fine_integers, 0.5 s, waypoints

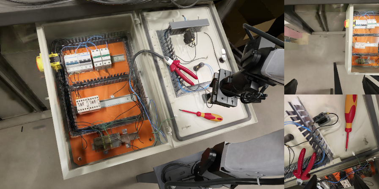R 211 -376 -7, 19 0 -98, -87 47 -16, 50. L 278 275 318, 47 1 -88, -2 -100 -2, 92. Camera 56 1 549, 34 -25 -91, -30 -94 15
21100,-37551,-697,-15313,25522,-1421,5026,27791,27465,31849,-30287,326,-7641,9180

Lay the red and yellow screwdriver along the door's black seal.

14590,-42894,-4297,-15276,25563,-830,5546,27795,27465,31857,-30284,337,-7646,9180
